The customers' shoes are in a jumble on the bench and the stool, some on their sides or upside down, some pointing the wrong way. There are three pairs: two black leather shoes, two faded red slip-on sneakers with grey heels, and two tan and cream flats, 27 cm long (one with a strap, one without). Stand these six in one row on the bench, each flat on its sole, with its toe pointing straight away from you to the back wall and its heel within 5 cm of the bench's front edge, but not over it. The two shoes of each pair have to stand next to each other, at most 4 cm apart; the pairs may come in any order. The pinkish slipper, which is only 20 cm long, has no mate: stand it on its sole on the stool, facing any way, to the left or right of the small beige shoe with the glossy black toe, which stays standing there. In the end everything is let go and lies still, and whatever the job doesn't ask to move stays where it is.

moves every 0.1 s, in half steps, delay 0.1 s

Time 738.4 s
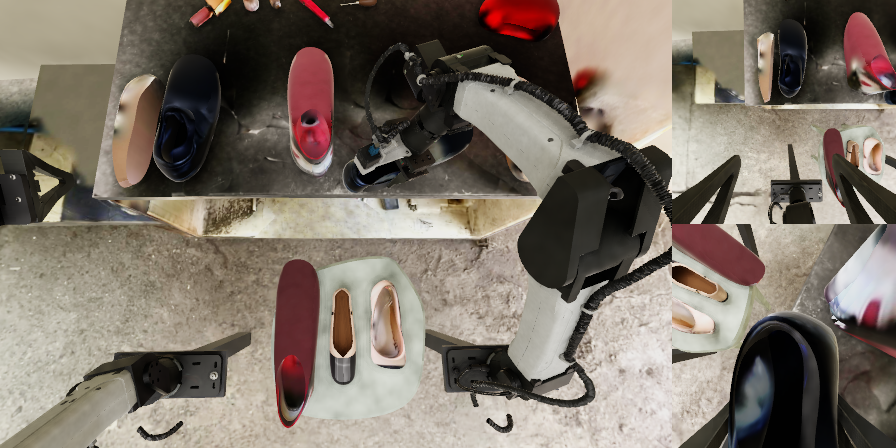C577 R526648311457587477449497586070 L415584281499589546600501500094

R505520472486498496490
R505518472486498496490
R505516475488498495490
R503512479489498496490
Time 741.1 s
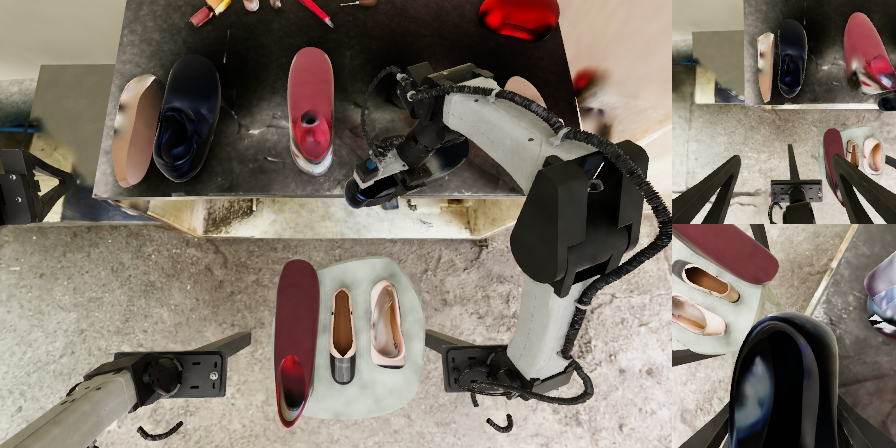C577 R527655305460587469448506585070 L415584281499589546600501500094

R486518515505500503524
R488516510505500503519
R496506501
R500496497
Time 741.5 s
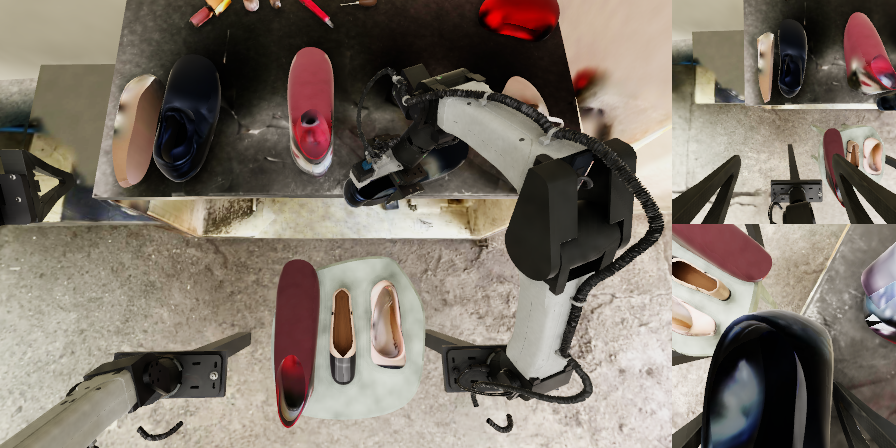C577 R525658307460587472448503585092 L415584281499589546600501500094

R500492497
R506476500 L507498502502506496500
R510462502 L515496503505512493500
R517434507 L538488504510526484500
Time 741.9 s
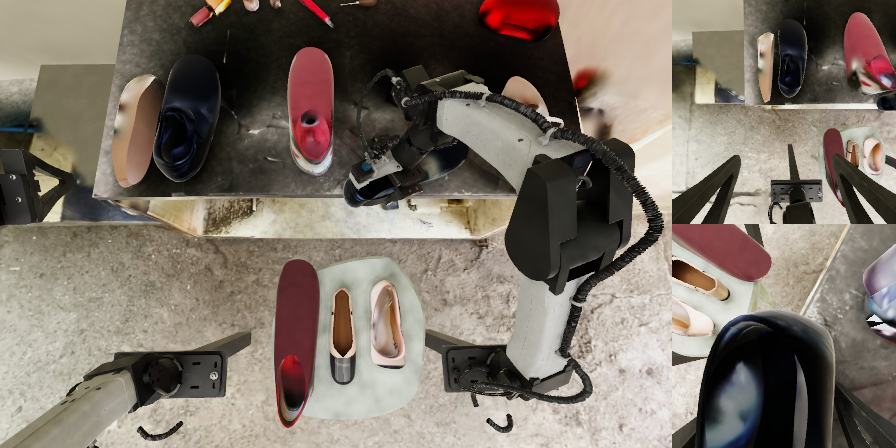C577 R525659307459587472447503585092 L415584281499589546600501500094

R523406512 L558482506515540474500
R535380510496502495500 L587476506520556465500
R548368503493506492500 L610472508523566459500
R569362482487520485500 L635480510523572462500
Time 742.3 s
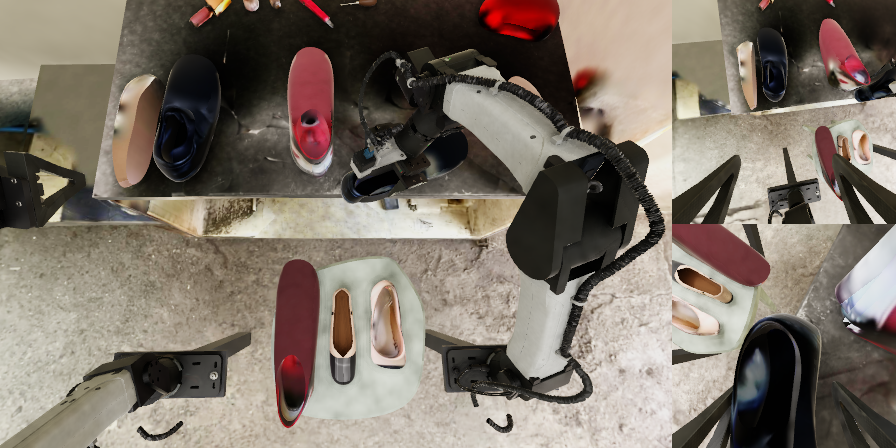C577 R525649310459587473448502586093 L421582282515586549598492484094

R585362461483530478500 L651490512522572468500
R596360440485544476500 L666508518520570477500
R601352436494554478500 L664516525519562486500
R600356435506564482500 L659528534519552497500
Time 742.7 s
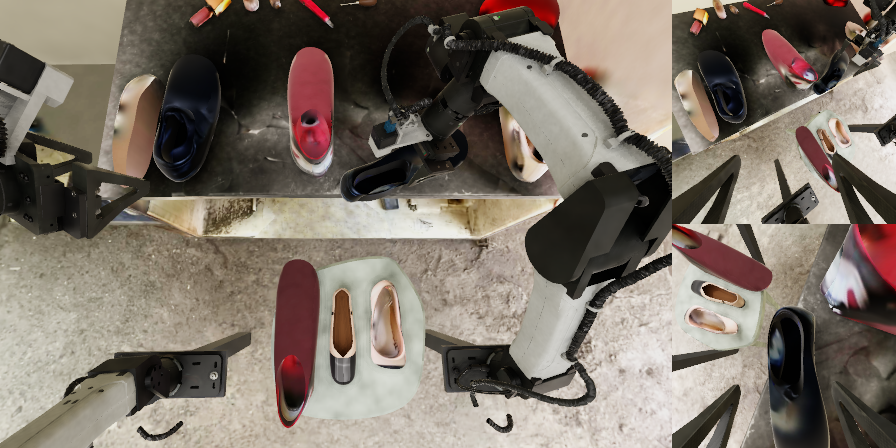C577 R534633309459587474461509592093 L443584284542579544585482450094

R598372433509568487500 L653536545515542503500
R594394440513572491500 L643554556508532512500
R588406455520572496500 L634572564501524520500
R587414467526574499500 L630582565497520524500
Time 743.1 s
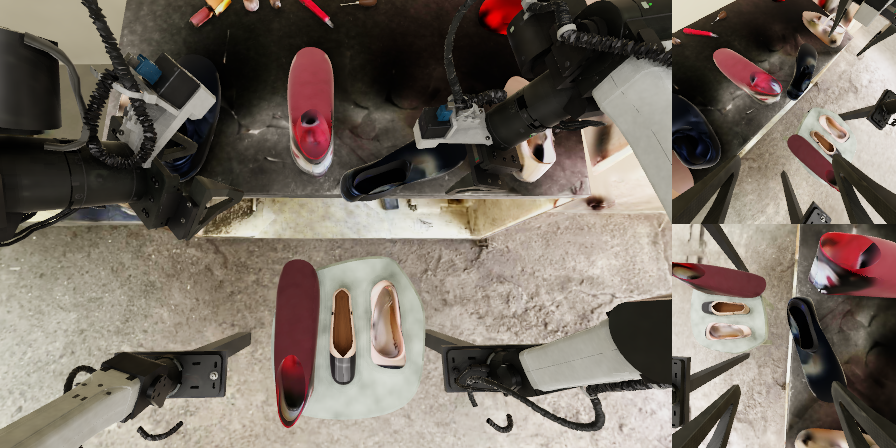C577 R546613298455589492492505600093 L468591286552578534567488427094

R585412476531576502500 L626576563498520525500
R587412478530576504500 L627566567503518524500
R588414479528578505500 L629566563503518524500
R591418480518580506500 L628578559503518521500
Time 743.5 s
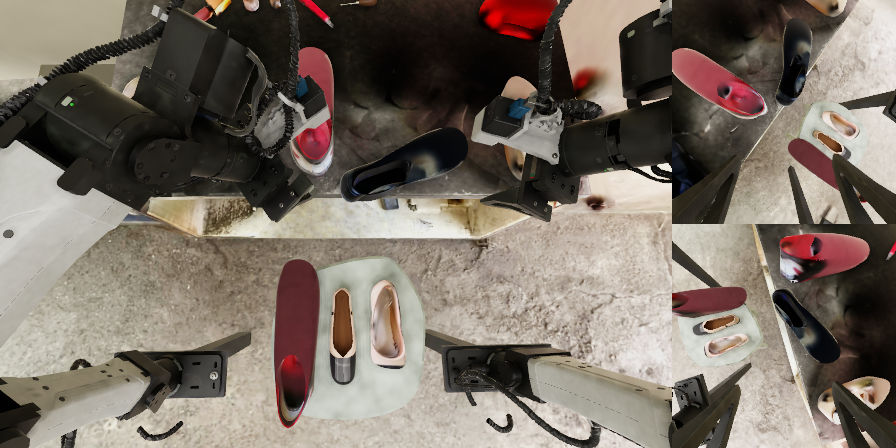C577 R557601291454587518527494596093 L490605294544587523557493418094

R594424477511580506500 L627590555503516519500
R594436480500584506500 L614600549506510510500
R592442478491586505500 L606604546511504501500
R585452479486590502500 L582594540513498494500
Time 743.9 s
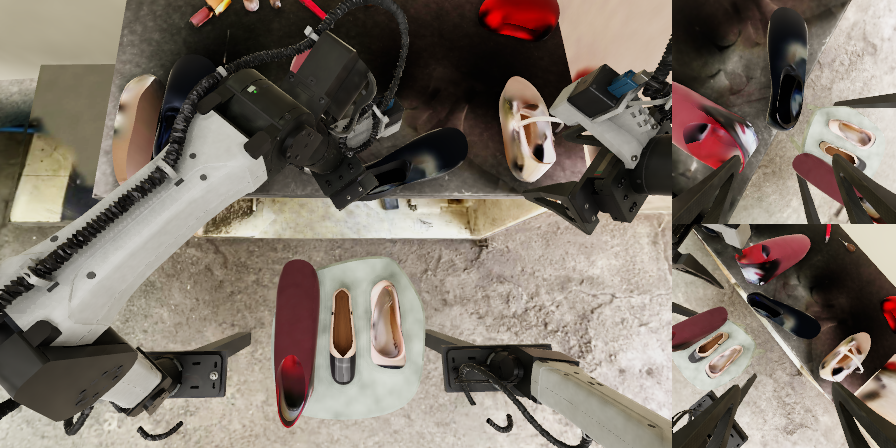C577 R569592289460583538561494579093 L510621300538590519549498413094

R581464477482594500500 L567588537512494490500
R574480478480592499500 L542580530506494492500
R572486480482592497500 L529572525503496497500
R565490483488582495500 L519552516
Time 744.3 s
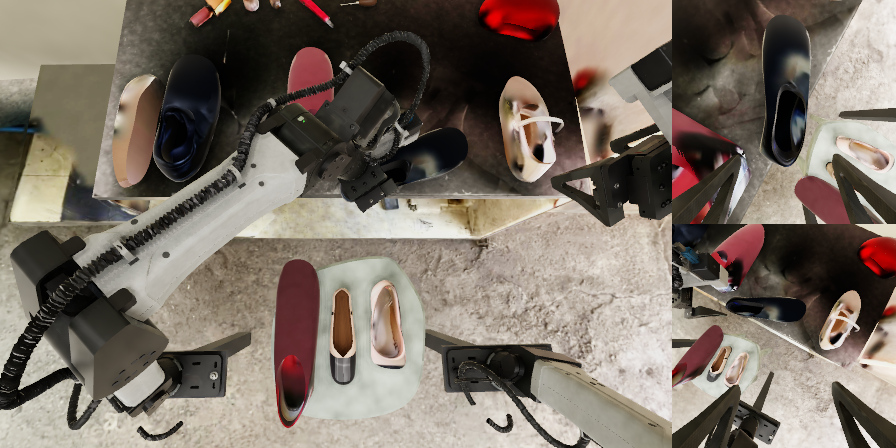C577 R577589288473587542587504549093 L518631304542587524549501413094

R560488487492574494500 L512538508
R550486491496560493500 L507532502
R543486492498548491500 L504532499
R535484491502534490500 L503534497495498504500
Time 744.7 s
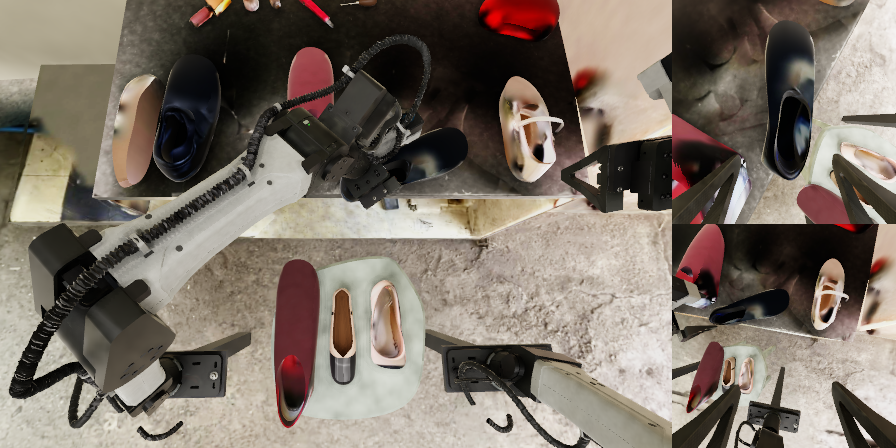C577 R581590288484589542597508521093 L520633306544586526549502413094

R530482492504524489500 L502534496495498504500
R528482492504516489500 L502532496495498504500
R526480493504512489500 L500524497
R525480492505512488500 L502512499
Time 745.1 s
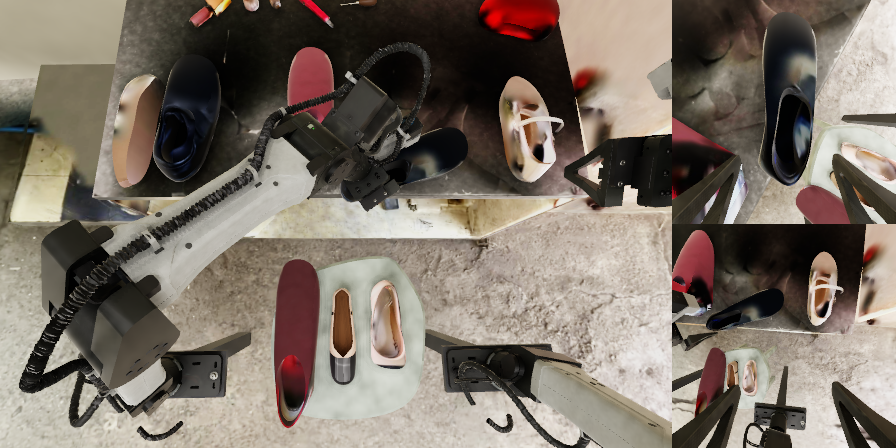C577 R582590288487590542599509513093 L520636306542587525550501413094

R523480493505510488500
R520482493505508490500
R513482494505506493500
R508488493505504496500
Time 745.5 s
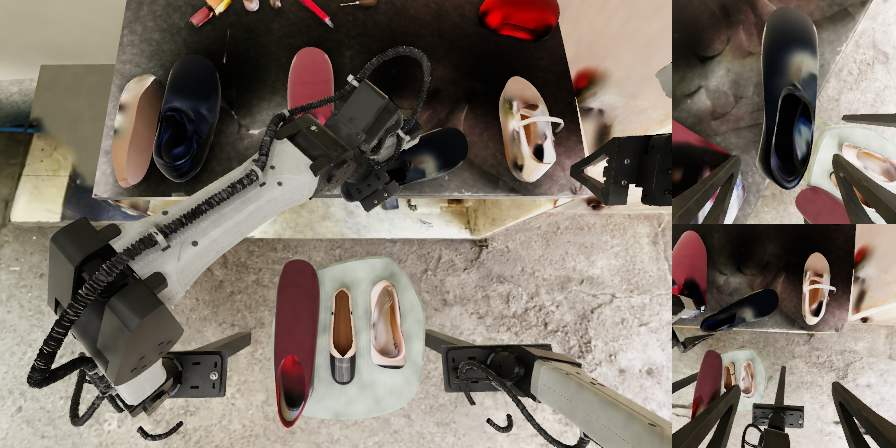C577 R584589288491590542599505510093 L520637306542587525550501414094

R505492493
R502494496
hold
hold
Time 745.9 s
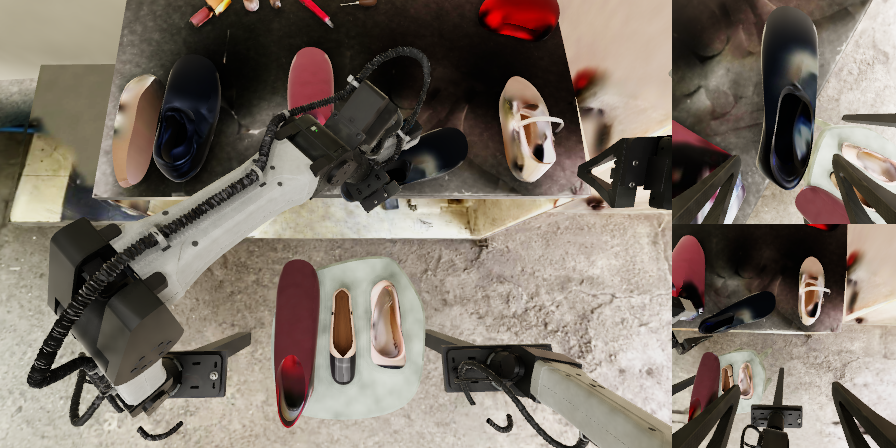C577 R585587287493589544600503509093 L520637306542587525550501414094

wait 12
L505510503500502500500
L511524506500504500500
L522550513500508500500
L534576518500512500500
L534584518498510501500
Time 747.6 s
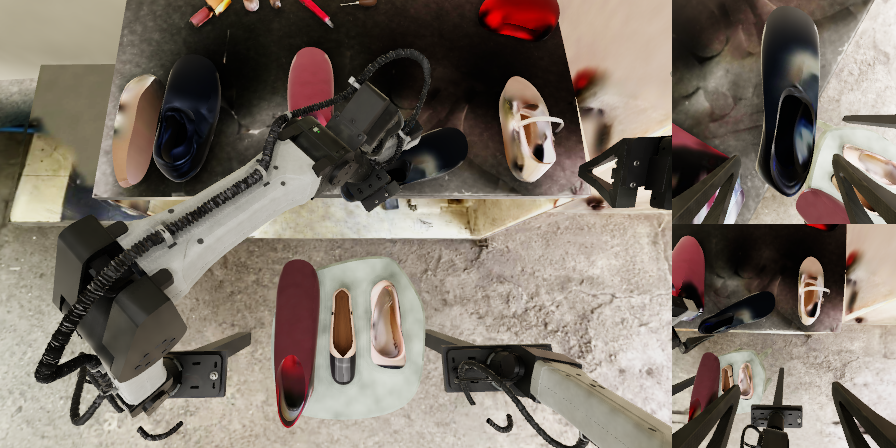C577 R585587287493589544600503509093 L521640306542587525550501413094

L533572517502510499500
L534540518503508495500
L534520521508506491500
L529508518506506492500
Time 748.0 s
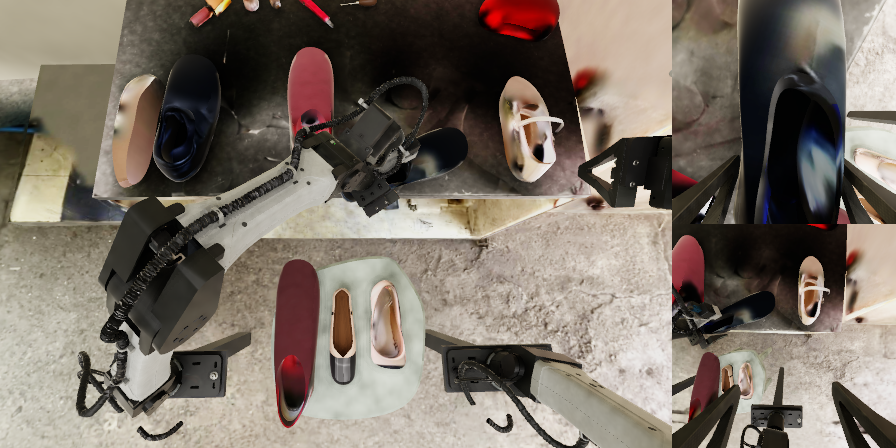C577 R585588287493589544600503509093 L523654307539589522548500412094

L523502514505506493500
L518498511503506495500
L516498510503506495500
L515498508502506496500
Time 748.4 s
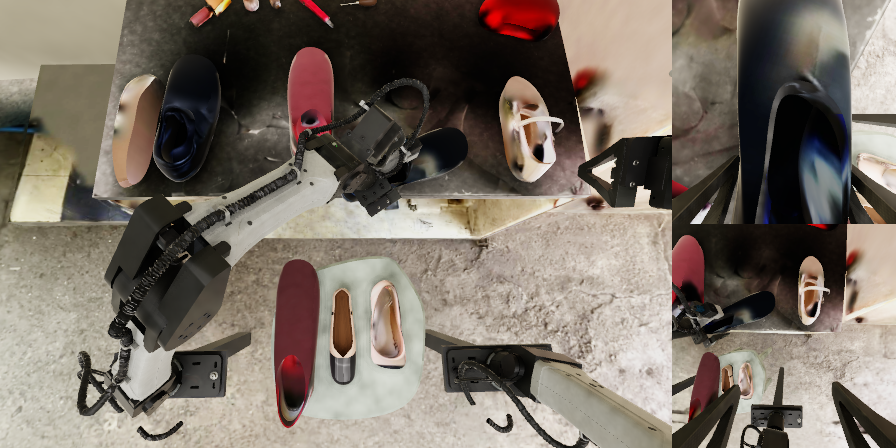C577 R585588287493589544600503509093 L524654308541588523548501412094

L515498508502506496500
L514498507502504496460
L511496504500504497460
L507496502500502497470
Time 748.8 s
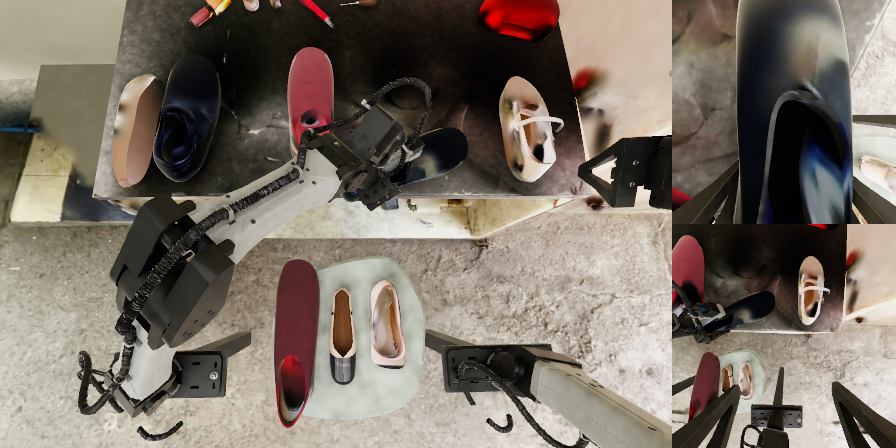C577 R585588287493589544600503509093 L526655309542588523547501412075

L504496502500500497471
L501496502500500497472
L501496502500500497472
L501484502
L501470502
L503444500
L503418500
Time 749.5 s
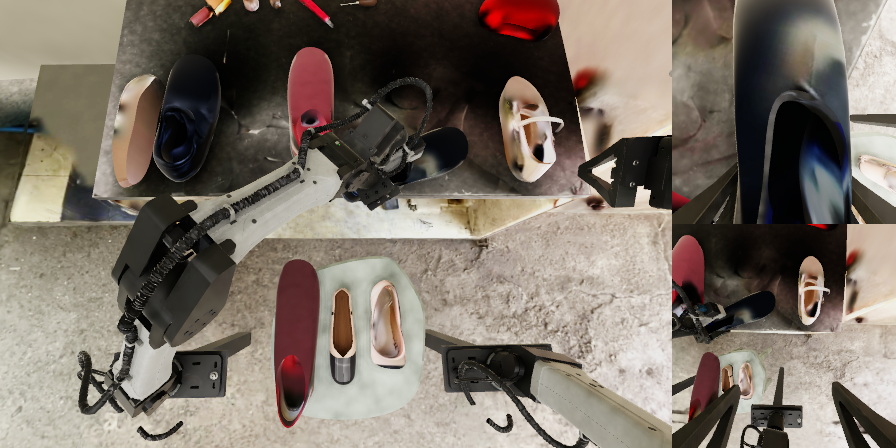C577 R585588287493589544600503509093 L526654309542588522546501411073

L501408502499494498490
L500402503499490498490
L500412503500486497490
L497426503500486497490
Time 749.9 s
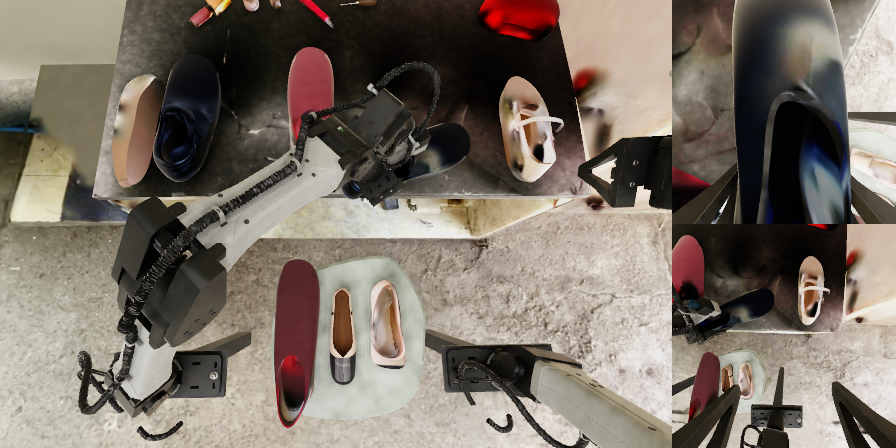C577 R585588287493589544600503509093 L526647309540589520547499412073

L496444501500488497490
L498448501503490497490
L502450506506492495490
L505450509509494495490
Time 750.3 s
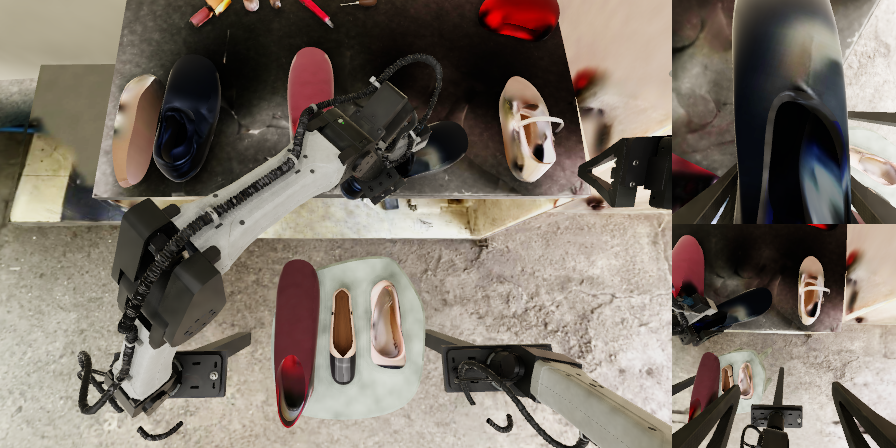C577 R585588287493589544600503509093 L525645308538591518550497413073

L506448510510494494490
L508448512510494494490
L508450512510496494490
L506454510510496494490
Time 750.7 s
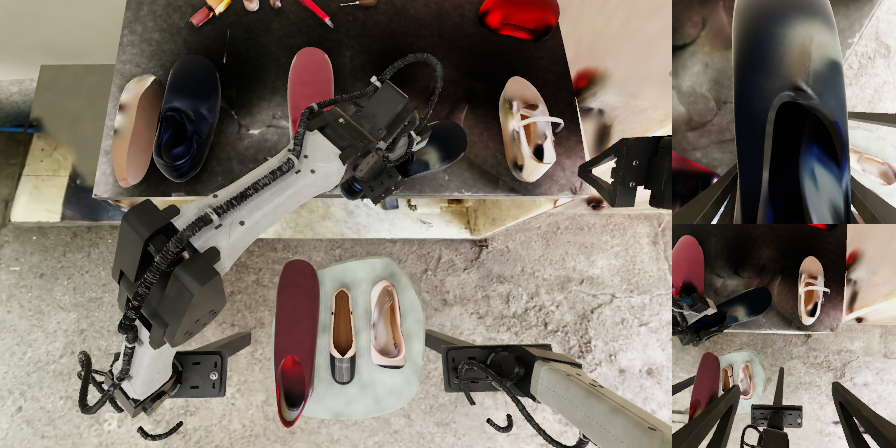C577 R585588287493589544600503509093 L525644308538591519551497414073

L502460509509498495490
L501466504506498495490
L501468504506500495490
L500478503
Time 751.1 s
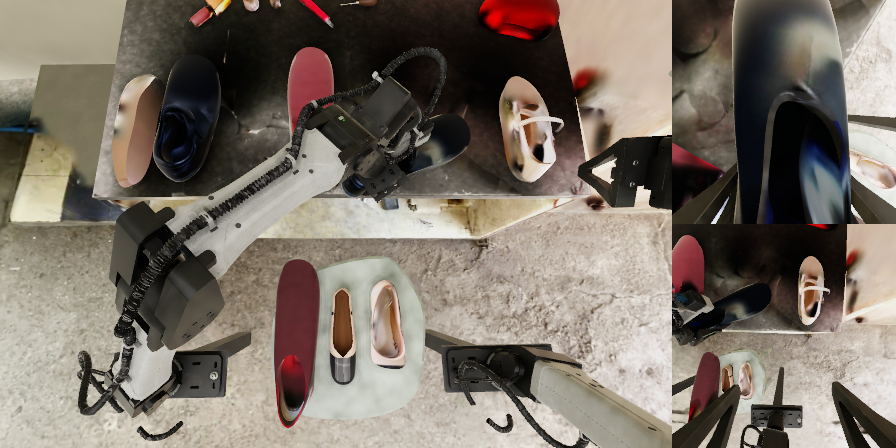C577 R585588287493589544600503509093 L526641309538590521552498415073

L501492502
L500506500
L500514500
L500514500
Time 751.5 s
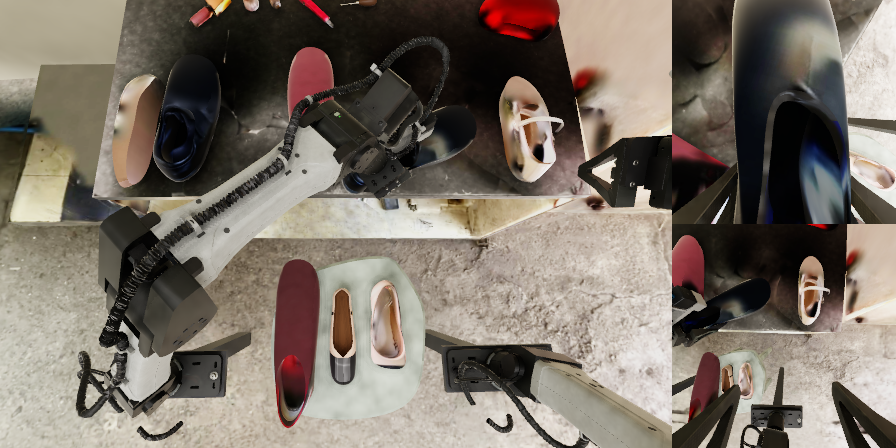C577 R585588287493589544600503509093 L526638309540589523552499415073

L500514500
L500514500
L500512500
L500512500
L500512500
L500512500
L499512498
L499512498
L499510498
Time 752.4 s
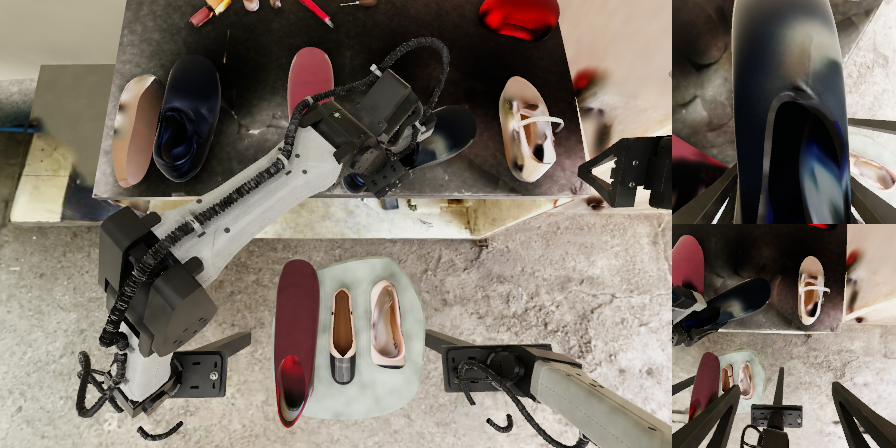C577 R585588287493590544600503509093 L526638309540589523552499415073

L500508500
L500506500
L500506500
L498500501496494501490
L496494501493486501490
L490478504486470502490
L483462504480456501490
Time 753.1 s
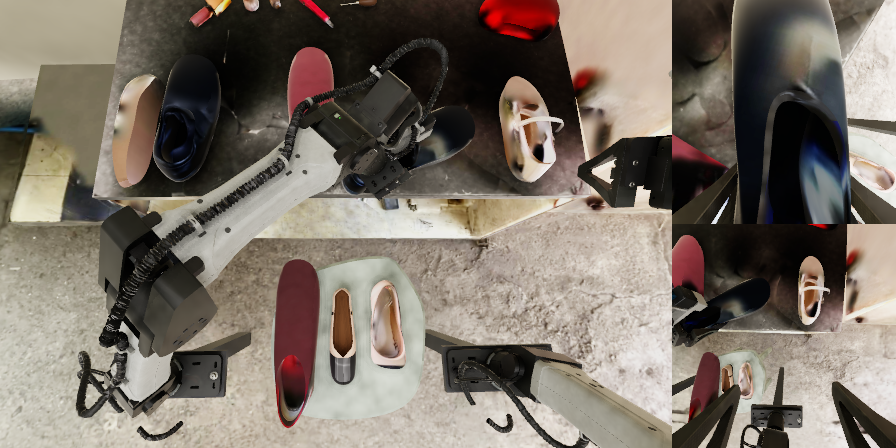C577 R585588287493590544600503509093 L526638309540589523554498416073

L470440508476438503490
L454432508474426504490
L433436505474418507490
L415444505475416511490
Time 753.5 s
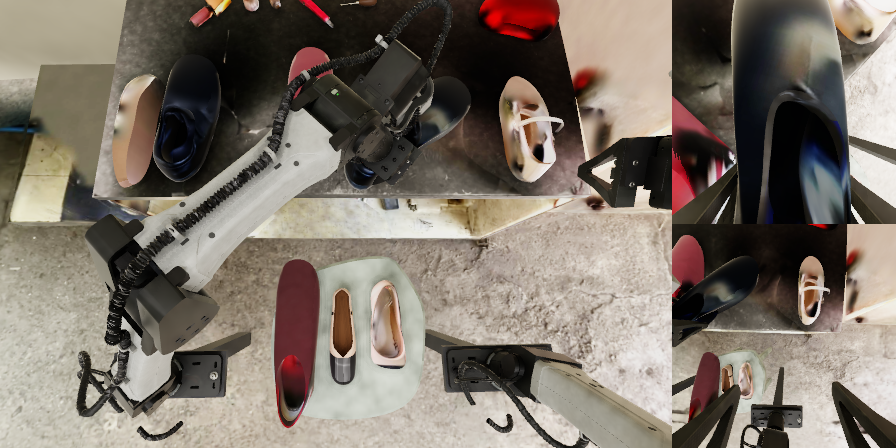C577 R585588287493590544600503509093 L526625311538588527573489433073

L386454512479418516490
L364452523486420517490
L337468538490428516490
L318470544492436512490
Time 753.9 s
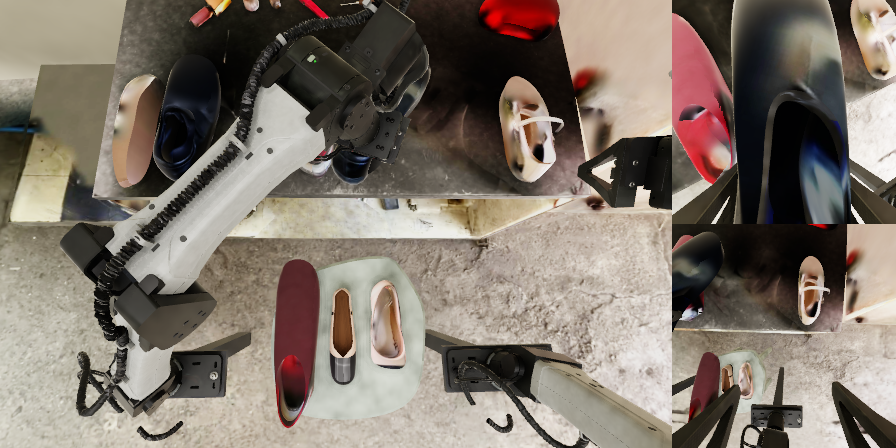C577 R585588287493590544600503509093 L516617314526591531592486463072

L310480546500450506490
L310484546507460502490
L325502548517470504490
L348514557525478507490
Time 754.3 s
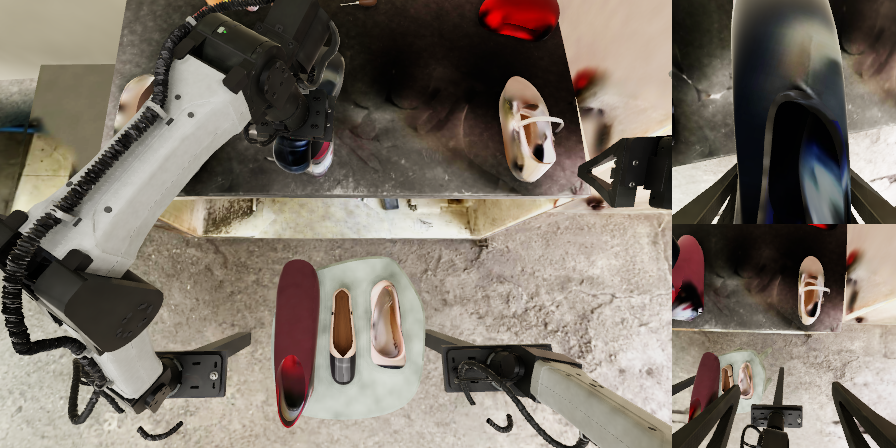C577 R585588287493590544600503509093 L487622321514594530599489490072

L368538556526488515490
L376554555525492520490
L395562546525498523490
L408562543527500522490
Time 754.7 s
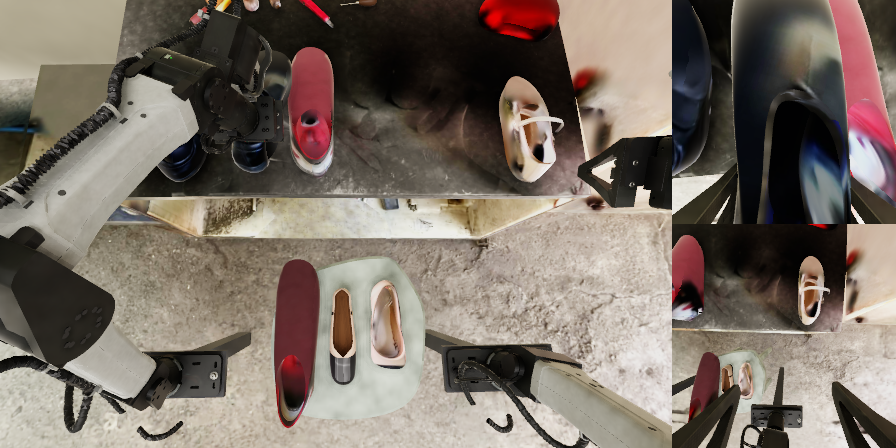C577 R585588287493590544600503509093 L466635327506594534600494499072

L435546538527502516490
L459534535528502510490
L478514535525502507490
L484508530519500507490
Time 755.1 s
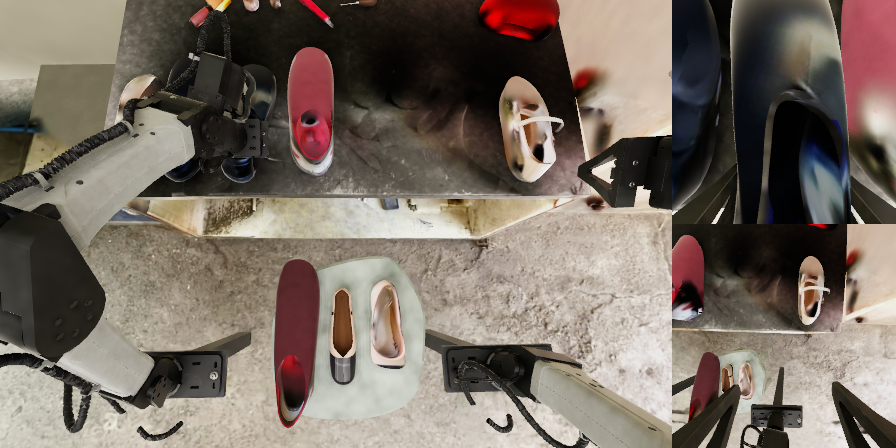C577 R585588287493590544600503509093 L457649328502592539600499498072

L483498523514498507490
L483494517509496508490
L481496511507496508490
L478496506504496510490
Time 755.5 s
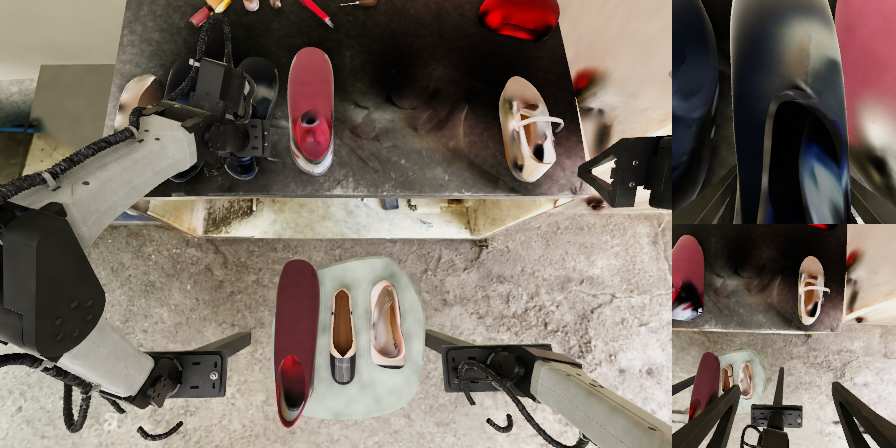C577 R585588287493590544600503509093 L458650331503590544600498496072

L478498506504496510490
L477498504502496509490
L481498503502496509490
L486498502502498506490
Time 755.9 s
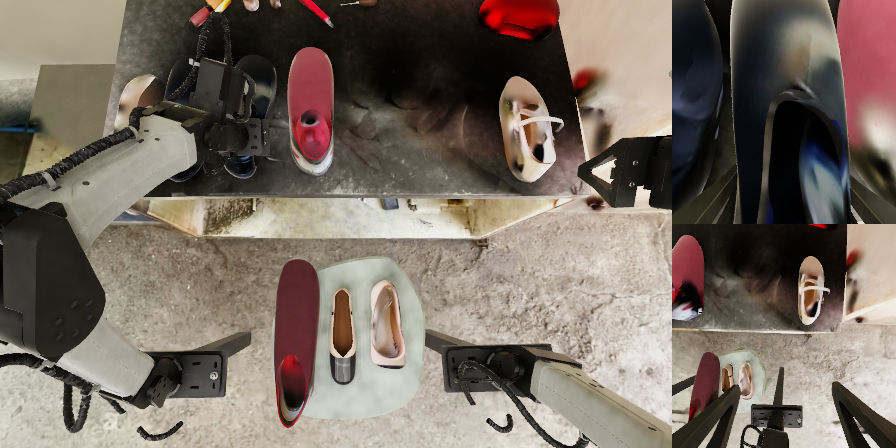C577 R585588287493590544600503509093 L457650331501589545600500497072

L490498501
L496498501
L498496501
L501494502
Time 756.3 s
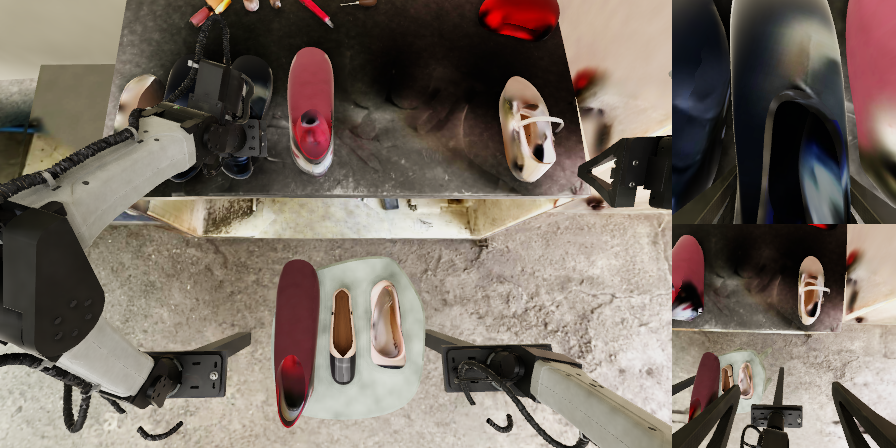C577 R585588287493590544600503509093 L455650331499589546600503498072

L501494502
L501496502
L501496502
L501496502
L501496502
L501496502
L500496500
L500496500
L503496500
L503496500
L503496500
L503496500
L503496500
L503514500500500497490
L503530497500500494490
L503540497501500492490
L505546496499500490490
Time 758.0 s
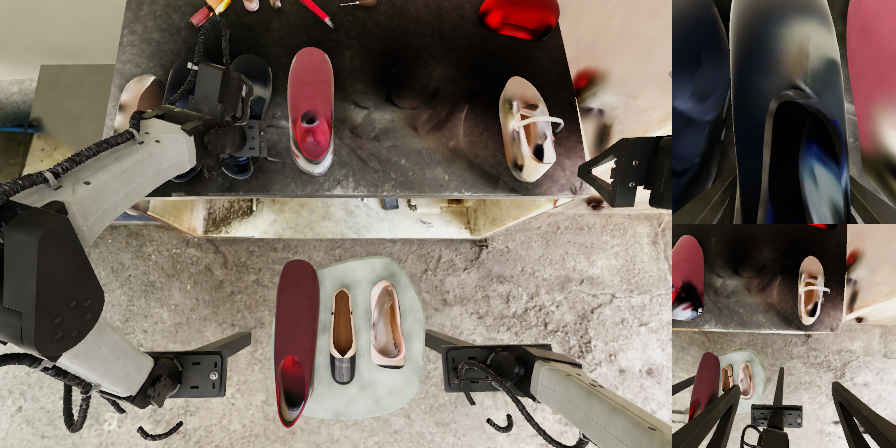C577 R585588287493590544600503509093 L455651331499588547600502498072

L506534500499500490490
L508526503499500493490
L510522502498500494490
L507524499496500495490
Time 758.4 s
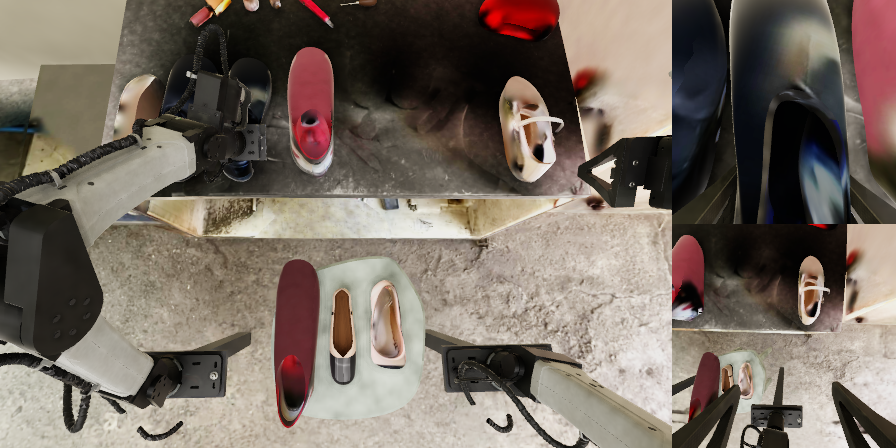C577 R585588287493590544600503509093 L455653331501588548600500498072

L507524496496500495490
L507526496495500494520
L506526495495500497520
L505526493493500498516
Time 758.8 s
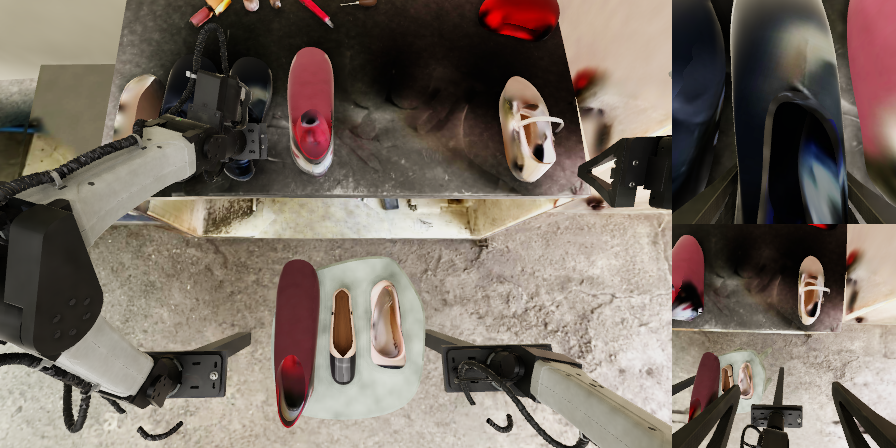C577 R585588287493590544600503509093 L455653333502586551600499498082

L499534480487500500500
L497536476483500502500
L497536476483500502500
L496518471486500502500
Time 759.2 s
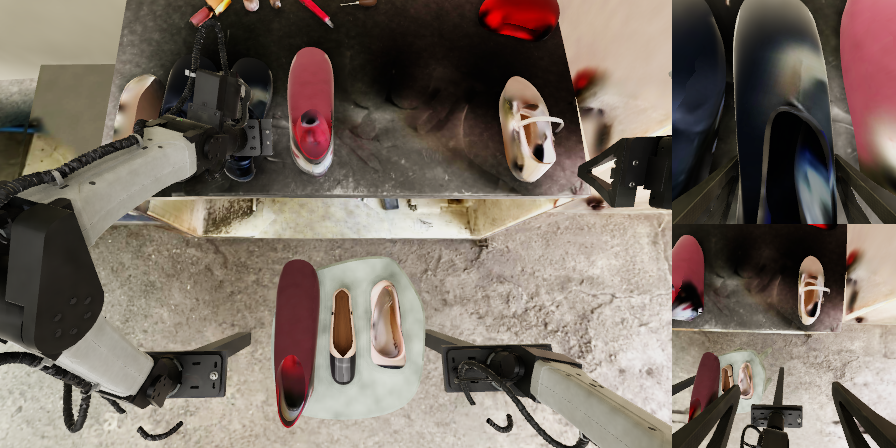C577 R585588287493590544600503509093 L456653334503585552600498498090

L496492471489500502500
L498454470493500501500
L497426463
L494400460493500504500
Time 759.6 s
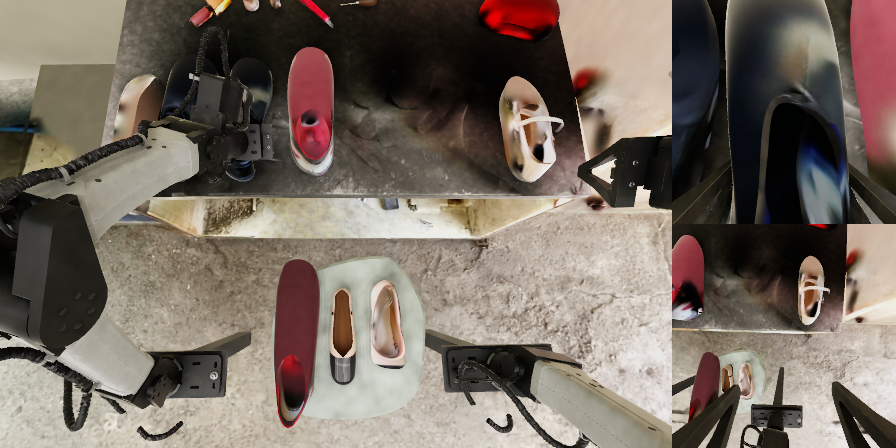C577 R585588287493590544600503509093 L455655331502588548600498499090

L493380464494500508500
L469366476492496518500
L445364479485492529500
L404368477483492538489
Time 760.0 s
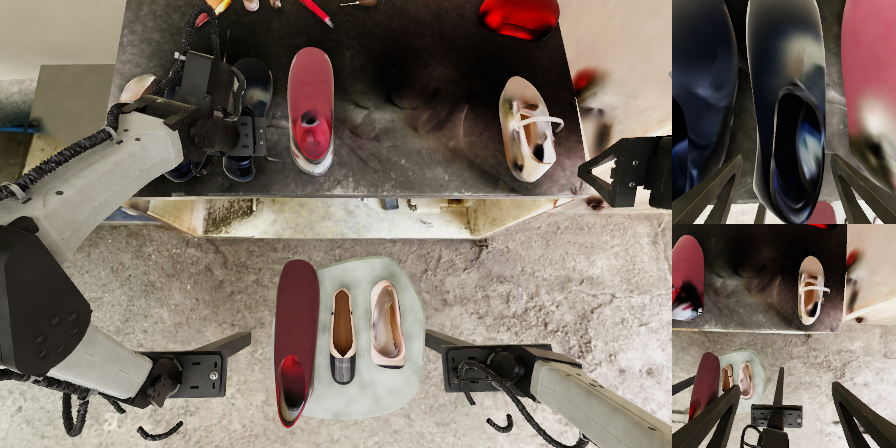C577 R585588287493590544600503509093 L454643329500590543600500500090

L369378471481492543489
L338404468475496532494
L331418469469502519500
L341434479466510500500
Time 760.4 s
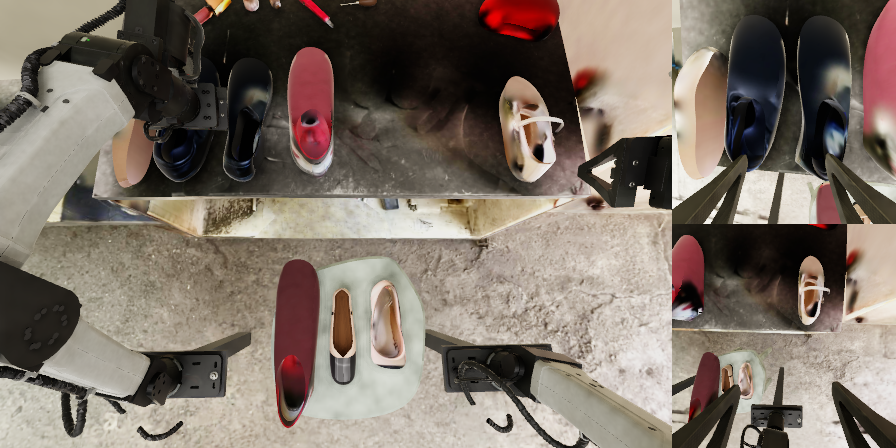C577 R585588287493590544600503509093 L437626330487592537599512506080

L362462482459520483500
L387500479458526473500
L404518475463530469500
L425532472473530478500
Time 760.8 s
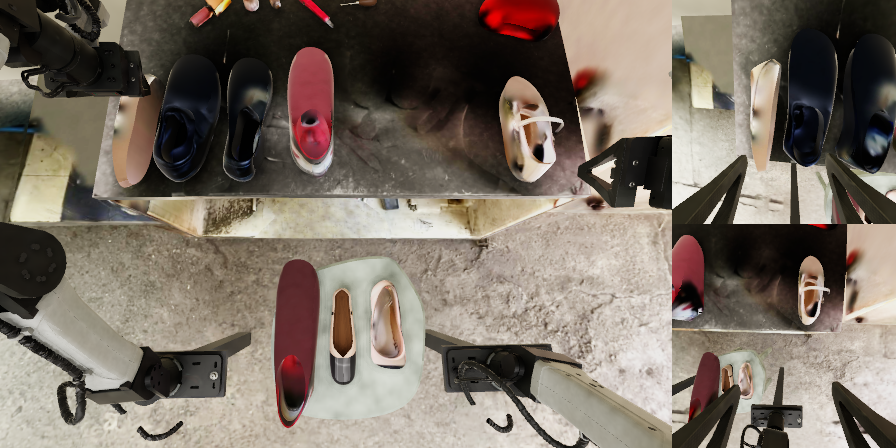C577 R585588287493590544600503509093 L409617335492596528600507506080

L439534481485528489500
L467546486490524498500
L486556499495520504500
L503558503497516503500
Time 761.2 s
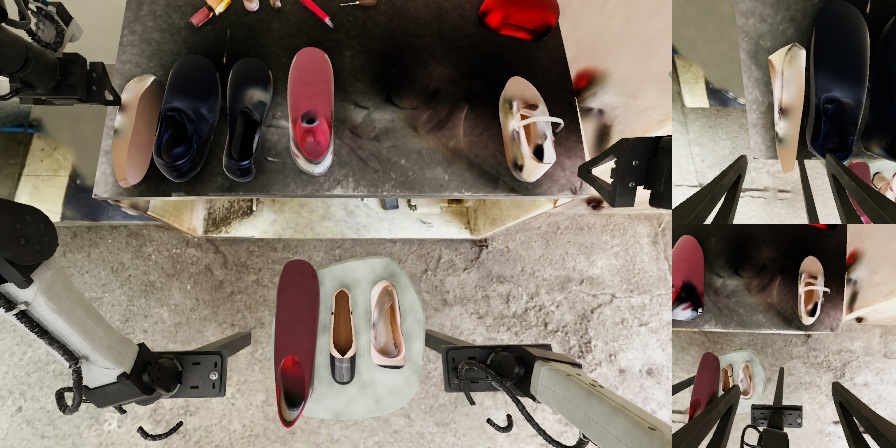C577 R585588287493590544600503509093 L396624333499598521600502499080

L505546506500512503500
L505512512505510503500
L505498512505508503500
L507492505504508502500
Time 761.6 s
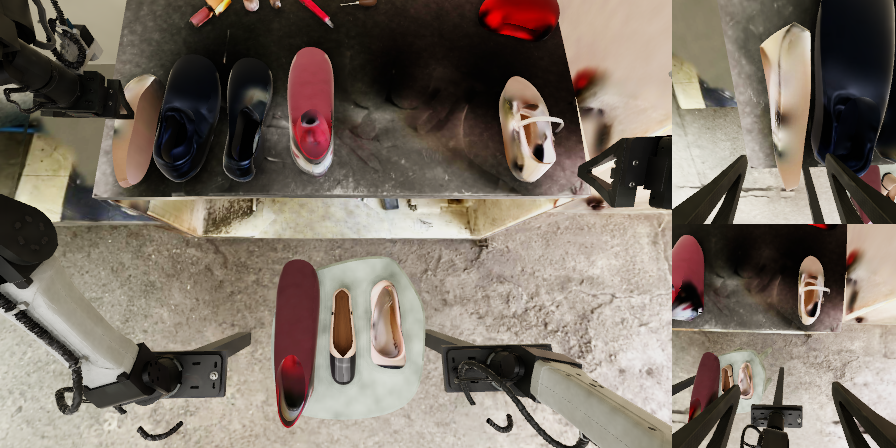C577 R585588287493590544600503509093 L395632334499598519600501497080

L508492501501508502500
L507494499501508502500
L509494498501508502500
L509494498501506502500
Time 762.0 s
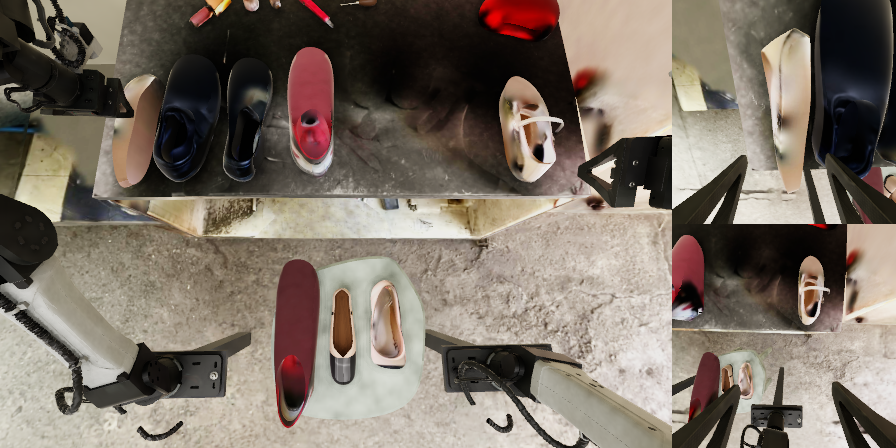C577 R585588287493590544600503509093 L395632334499598520600502496080

L509492498
L507488499
L503486500
L500486500
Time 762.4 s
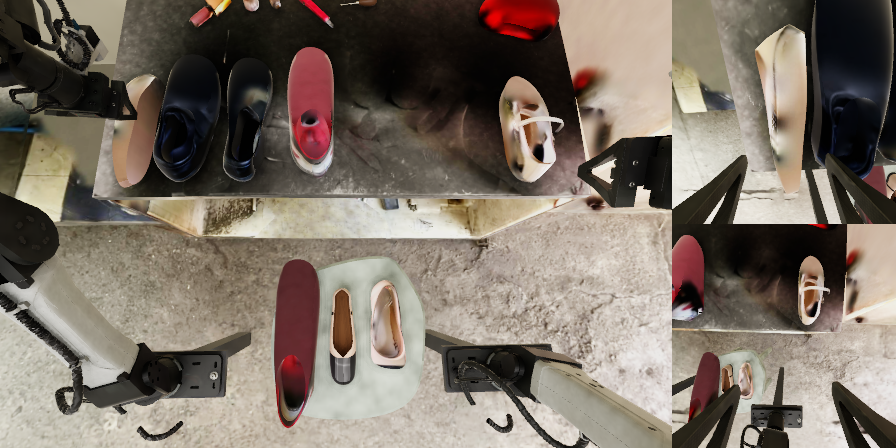C577 R585588287493590544600503509093 L396633334499598519600502493080

L499486498
L499486498
L499486498
L498488501
L498494501
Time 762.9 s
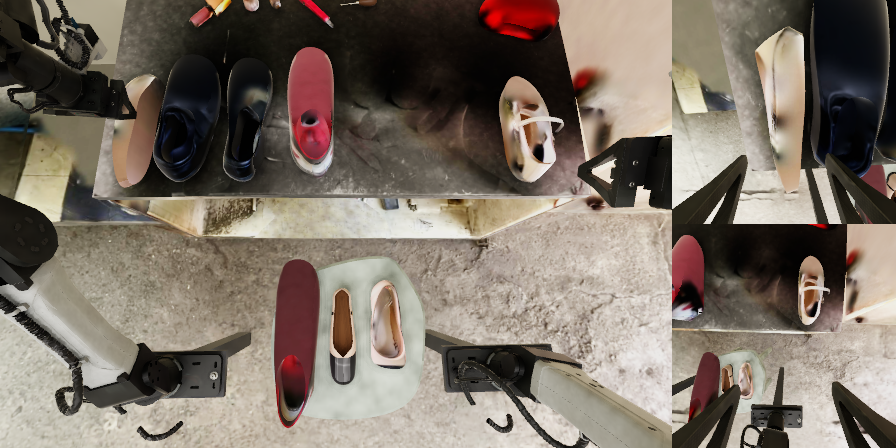C577 R585588287493590544600503509093 L396632334499598520600502493080

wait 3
L500516503
L497530505
L496558511
L496578517503500500500
